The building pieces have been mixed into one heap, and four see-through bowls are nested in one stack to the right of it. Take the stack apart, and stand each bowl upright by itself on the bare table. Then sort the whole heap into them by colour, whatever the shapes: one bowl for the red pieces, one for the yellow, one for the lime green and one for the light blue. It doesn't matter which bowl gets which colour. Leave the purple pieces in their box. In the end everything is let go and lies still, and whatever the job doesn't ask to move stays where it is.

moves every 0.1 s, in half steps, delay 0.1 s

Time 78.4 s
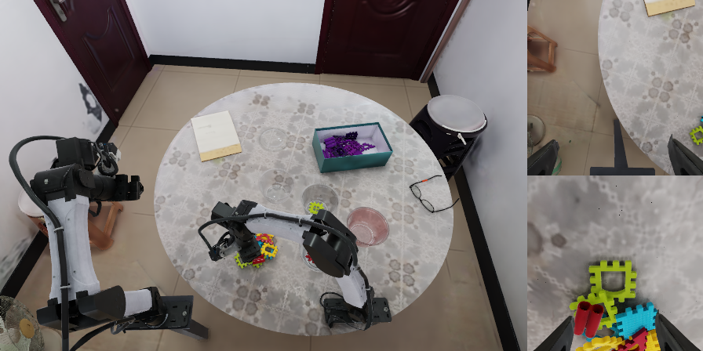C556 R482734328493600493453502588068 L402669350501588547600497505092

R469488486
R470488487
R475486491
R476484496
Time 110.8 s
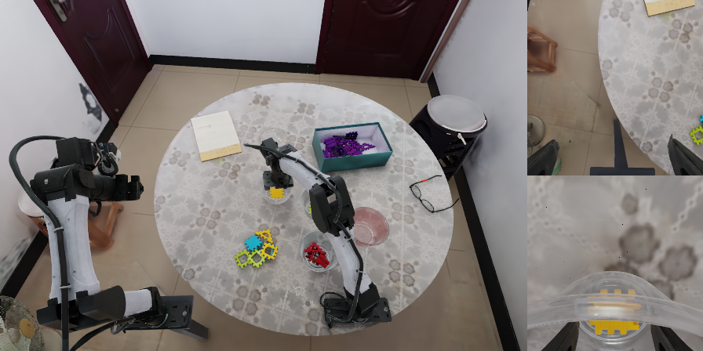C556 R510739394497599515599501516059 L402669350501588547600497505092

R485358473513486510500
R476346479520480514500
R473366467515468513500
R476396445507462510500
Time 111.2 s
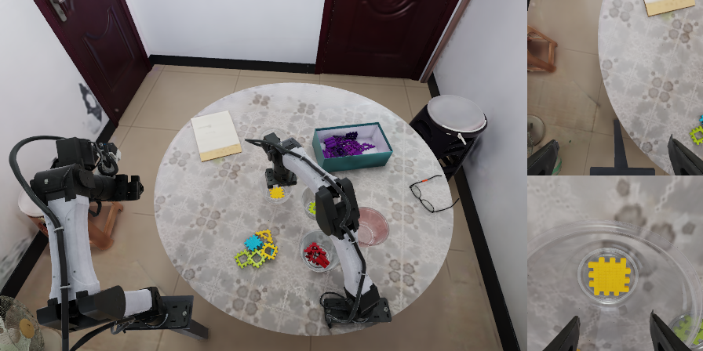C556 R512727389498599512598500520059 L402669350501588547600497505092

R475414435506456509500
R475422426503454509500
R474432425507454510511
R468444428510454513511
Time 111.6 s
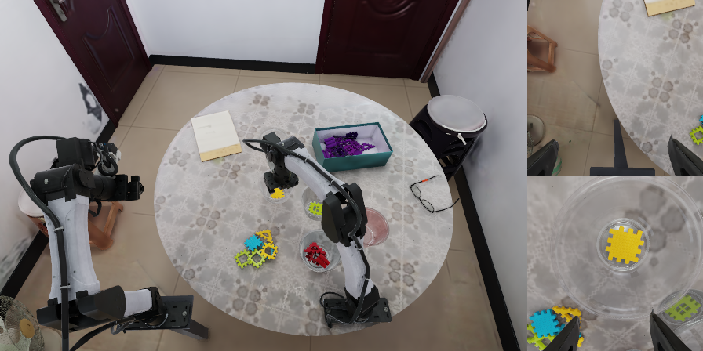C556 R511719379494599508592502539061 L402669350501588547600497505092

R469460426508454511506
R472472423506454511500
R475486423504454510500
R476492425504454510500
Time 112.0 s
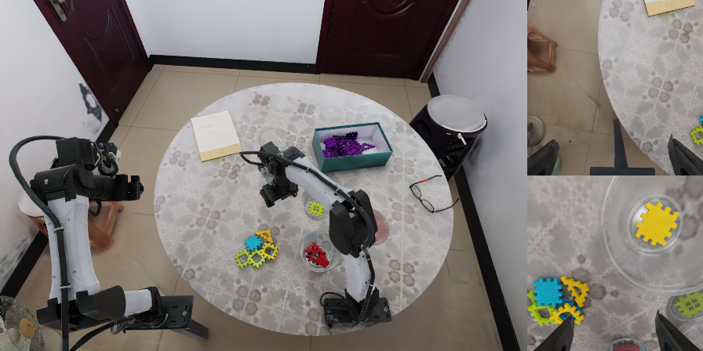C556 R509718367490599505581505558068 L402669350501588547600497505092

R475498426506454511500
R474500428504454513500
R475502429503454511500
R475504429503454511500
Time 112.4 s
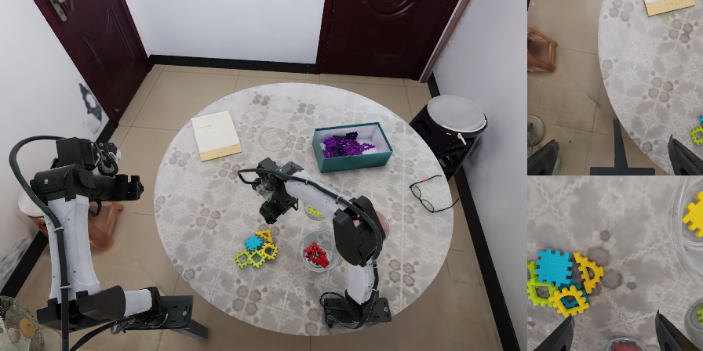C556 R507724355488599500567508574068 L402669350501588547600497505092

R475504429504458513500
R475500432504462513500
R479488450506472511500
R480486460504480510500
